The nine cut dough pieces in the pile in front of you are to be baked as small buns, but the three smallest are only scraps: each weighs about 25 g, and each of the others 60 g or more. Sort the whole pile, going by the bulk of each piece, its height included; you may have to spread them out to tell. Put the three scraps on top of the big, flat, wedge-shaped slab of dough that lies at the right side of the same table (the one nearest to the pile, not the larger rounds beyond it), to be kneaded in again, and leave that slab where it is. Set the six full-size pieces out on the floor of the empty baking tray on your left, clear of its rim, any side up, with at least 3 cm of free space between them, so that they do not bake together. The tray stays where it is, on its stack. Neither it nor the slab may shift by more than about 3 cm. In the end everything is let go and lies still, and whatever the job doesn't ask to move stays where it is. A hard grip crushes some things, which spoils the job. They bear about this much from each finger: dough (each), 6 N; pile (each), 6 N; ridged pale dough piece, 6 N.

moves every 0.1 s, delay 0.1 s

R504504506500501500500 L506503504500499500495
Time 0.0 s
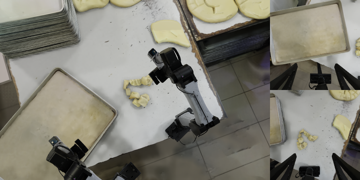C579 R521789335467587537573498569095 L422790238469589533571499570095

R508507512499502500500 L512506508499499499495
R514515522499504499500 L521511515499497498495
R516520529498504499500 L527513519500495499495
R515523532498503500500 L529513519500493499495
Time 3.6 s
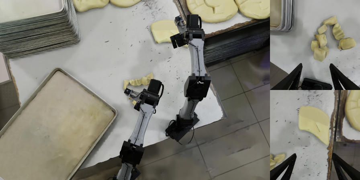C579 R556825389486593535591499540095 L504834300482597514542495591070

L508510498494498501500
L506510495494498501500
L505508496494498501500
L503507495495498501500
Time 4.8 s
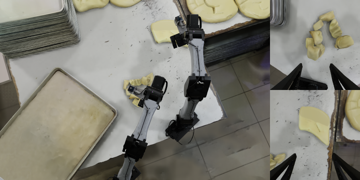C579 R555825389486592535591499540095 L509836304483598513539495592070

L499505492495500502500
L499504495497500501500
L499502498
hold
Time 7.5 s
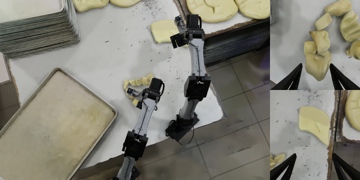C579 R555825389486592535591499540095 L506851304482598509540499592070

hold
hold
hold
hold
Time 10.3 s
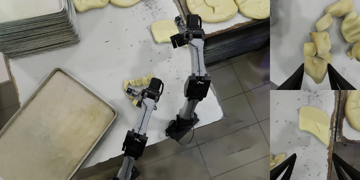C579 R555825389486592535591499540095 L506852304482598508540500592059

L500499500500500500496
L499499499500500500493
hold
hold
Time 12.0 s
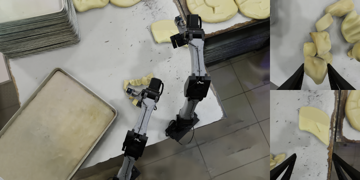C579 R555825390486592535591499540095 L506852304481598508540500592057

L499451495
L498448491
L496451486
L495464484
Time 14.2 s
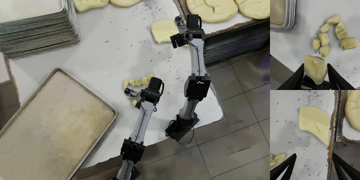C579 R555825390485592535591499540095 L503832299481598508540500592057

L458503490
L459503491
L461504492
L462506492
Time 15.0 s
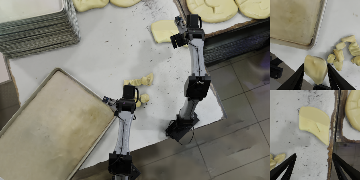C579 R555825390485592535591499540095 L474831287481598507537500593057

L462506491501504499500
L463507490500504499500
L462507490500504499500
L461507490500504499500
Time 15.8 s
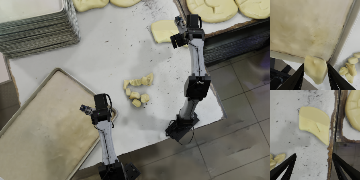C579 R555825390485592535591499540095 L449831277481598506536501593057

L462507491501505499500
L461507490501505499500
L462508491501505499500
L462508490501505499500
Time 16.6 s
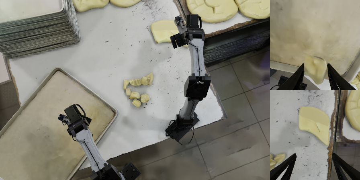C579 R555825390485592535591499540095 L424831266482598506536501593057

L458511497501505499500
L456513496501505498500
L455512496501505498500
L456512496501504498500
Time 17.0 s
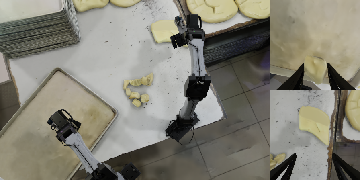C579 R555825390485592535591499540095 L411831261482598507536500593057

L456512495501504499500
L457513494501504498500
L458514493501504498500
L457515492501504498500
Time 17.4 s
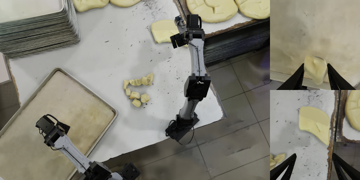C579 R555825390485592535591499540095 L397831257481598507536500593057

L458516492501504497500
L462517493500504497500
L471517496500504497500
L479522498500504497500
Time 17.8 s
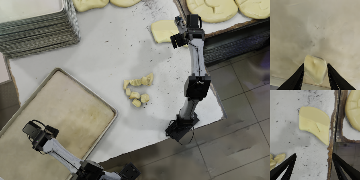C579 R555825390485592535591499540095 L383832252480598507536500593057

L484525500501504497500
L484527501501503497500
L483526502502502498500
L485523504
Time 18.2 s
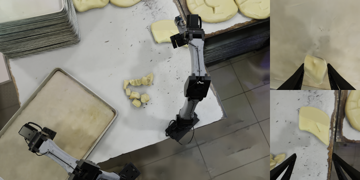C579 R555825390485592535591499540095 L381836250483598506538501592057

L487521506503502500500
L490521506
L492524506
L494526504
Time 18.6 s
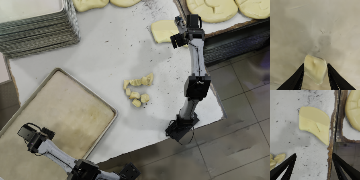C579 R555825390485592535591499540095 L379837250481598507539501592057

L494526504
L494525504
L494523504501501498517
L494521504501500498517
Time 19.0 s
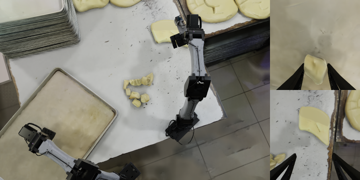C579 R555825390485592535591499540095 L379839250481598507539501592060

L494520503501500498510
L495520504501500497500
L495520504501501497500
L495520503501501497500
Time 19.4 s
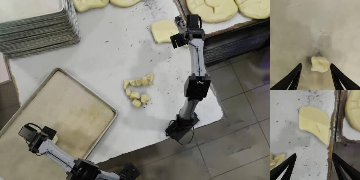C579 R555825390485592535591499540095 L379839251481598507539501592073

L496517503
L497510502
L499503501
L500501500
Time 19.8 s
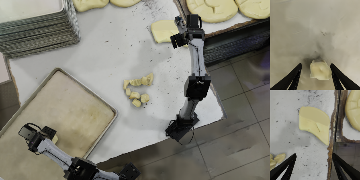C579 R555825390485592535591499540095 L378844251483598508539499592073

hold
hold
L502501499
L502501499
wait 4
L502492499
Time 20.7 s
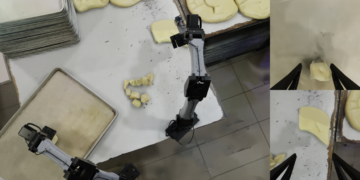C579 R555825390485592535591499540095 L378844251483598509540499592073

L504485498
L511466499
L517446501
L526446508502508503500
L536454512502516503500
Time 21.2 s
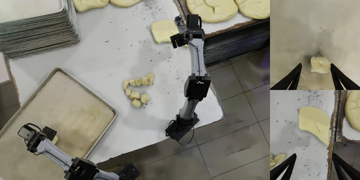C579 R555825390485592535591499540095 L380840250486599507540499592073

L545470518502522503500
L548485520501525501500
L545493521501526501500
L540493523502526502500
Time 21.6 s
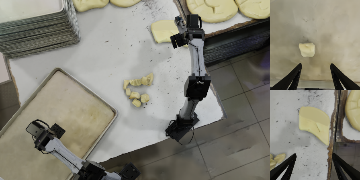C579 R555825390485592535591499540095 L393833255488599509557499582073

L538490524504526503500
L538488524505527504500
L539487524505527504500
L539488525505527504500
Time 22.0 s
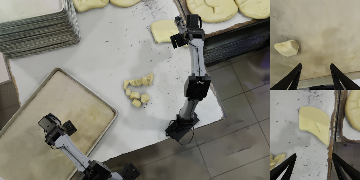C579 R555825390485592535591499540095 L406835261493599511577498564073

L539489525505526503500
L540491524505526503500
L540491523505526502500
L540491523505526502500
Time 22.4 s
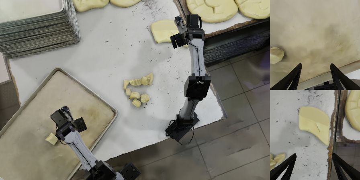C579 R555825390485592535591499540095 L418836268497599514591497542073

L540490524505526502500
L541491523505526502500
L542491523505526502500
L542491522505526501500
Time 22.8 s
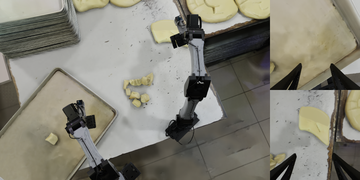C579 R555825390485592535591499540095 L431836275501599515599497516073

L542491522505526501500
L543491521505526501500
L543493521505526500500
L543494521504526500500
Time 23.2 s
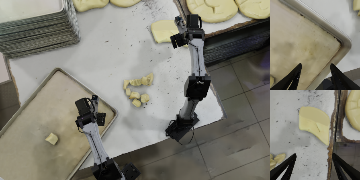C579 R555825390485592535591499540095 L444837281505599515599497490073

L543495522504525500500
L543496523503525499500
L542497525503526499500
L542497525503526499500
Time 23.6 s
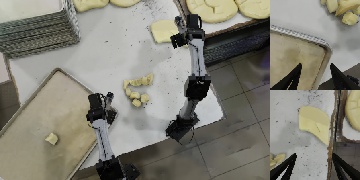C579 R555825390485592535591499540095 L457837287509599515593497464073

L543498522502526499500
L544497521502526498500
L544498521501526498500
L544498520501526498500
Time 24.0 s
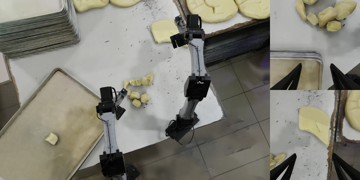C579 R555825390485592535591499540095 L470838295512598513581498441073

L545500519501526498500
L546500518501526498500
L545501517500526498500
L545501517500526498500
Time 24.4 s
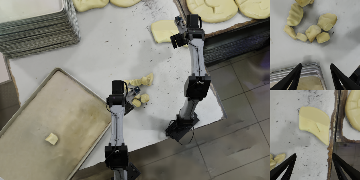C579 R555825390485592535591499540095 L485840303516598510560498420073

L543502515500525498500
L538501511499522498500
L533500508499519498500
L522498504499513498500
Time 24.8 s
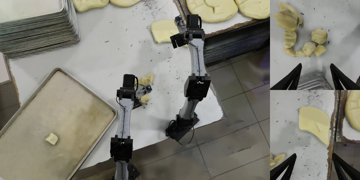C579 R555825390485592535591499540095 L495842309517598507543499410073

L519498502499511498500
L518498501499510498500
L519499503499510498500
L520500502499509498500
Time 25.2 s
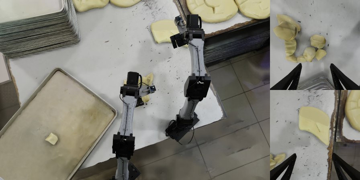C579 R555825390485592535591499540095 L499842311518598505533499406073

L519500501498508498500
L517499500498507498500
L515498500499506498500
L514498499499506498500
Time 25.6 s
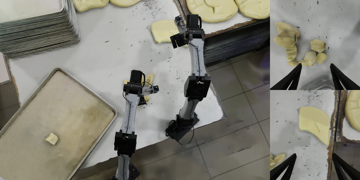C579 R555825390485592535591499540095 L502843312518598504527499404073

L515498499499506498500
L514498500499505498500
L512499499498504497500
L509498498498503497500
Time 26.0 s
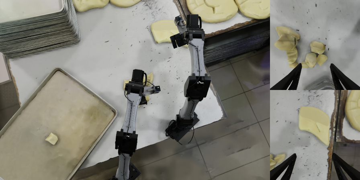C579 R555825390485592535591499540095 L504843313518598503523499403073

L508498497498502498500
L508497497
L508497498
L507498498
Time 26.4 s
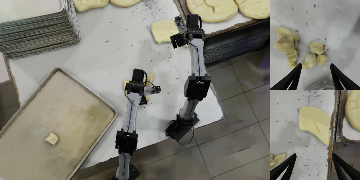C579 R555825390485592535591499540095 L505843313518598502522498403073

L506500498
L503501498
hold
hold
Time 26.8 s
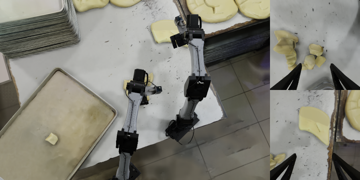C579 R555825390485592535591499540095 L506843312520598501521496402073

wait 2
L502506501501500500505
L504513501501500500505
L507525501
L509531502
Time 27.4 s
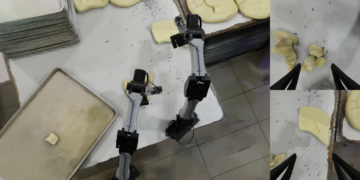C579 R555825390485592535591499540095 L507845312520598500521496402077

L509530504
L506522506
L504520506
L503518505
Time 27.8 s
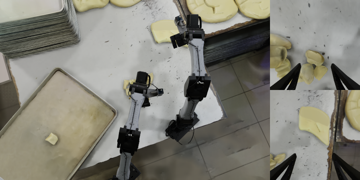C579 R555825390485592535591499540095 L509853312520598500519496402077

L503518503
L503517502
L503516501
L502514501
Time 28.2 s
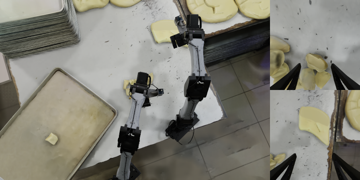C579 R555825390485592535591499540095 L510857313520598501519497402077

L502514500
L501512500
L501512499
L501511499
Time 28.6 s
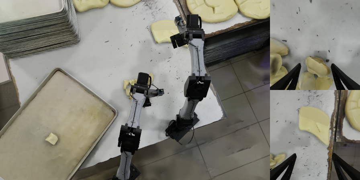C579 R555825390485592535591499540095 L511859313520598502519498402077

L500510499
L500508499
L499507498
L499506498
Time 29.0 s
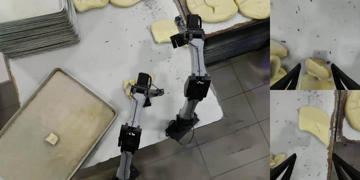C579 R555825390485592535591499540095 L511860314520598502519498402077

L499506497
L499506498
L499505498
hold
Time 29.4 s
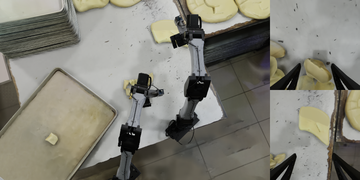C579 R555825390485592535591499540095 L511861313520598501520497402077

hold
hold
hold
hold
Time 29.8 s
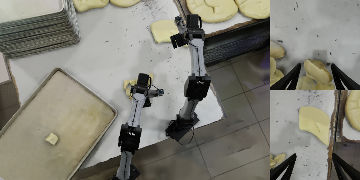C579 R555825390485592535591499540095 L511862313520598501521497402077

L499500499500500500495
L499500500500500500495
L499499500500500500495
L500498501500500500495
L500498501500500500495
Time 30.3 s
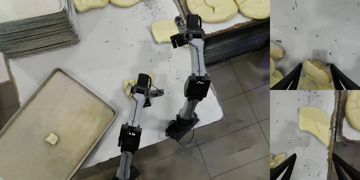C579 R555825390485592535591499540095 L511862313520598501521497402072

L500498501500500500495
L500498501500500500495
L500498501500500500495
L500498501
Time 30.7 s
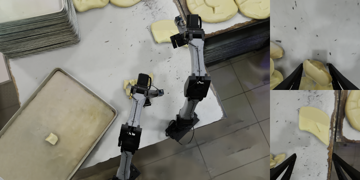C579 R555825390485592535591499540095 L511862313520598501521497402064

hold
hold
hold
hold
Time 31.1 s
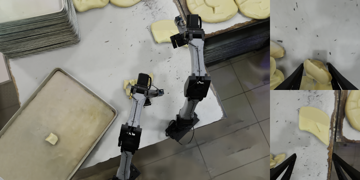C579 R555825390485592535591499540095 L511862313520598501521497402063

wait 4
L500500500500500500505
L500500500500500500505
L500500500500500500496
L500500500500500500493
hold
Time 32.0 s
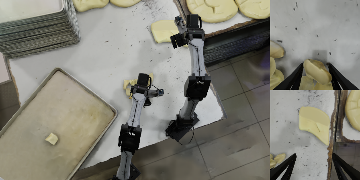C579 R555825390485592535591499540095 L511862313520598501521497402063

hold
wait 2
L500500500500500500505
L500500500500500500505
L500500500500500500496
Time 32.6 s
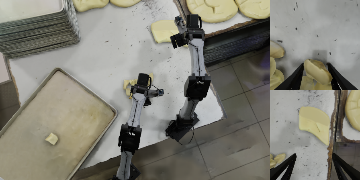C579 R555825390485592535591499540095 L511862313520598501521497402063

L500500500500500500493
hold
hold
hold
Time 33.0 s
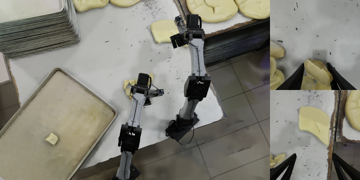C579 R555825390485592535591499540095 L511862313520598501521497402059

hold
L500500500500500500505
L500500500500500500505
L500500500500500500496
L500500500500500500493
hold
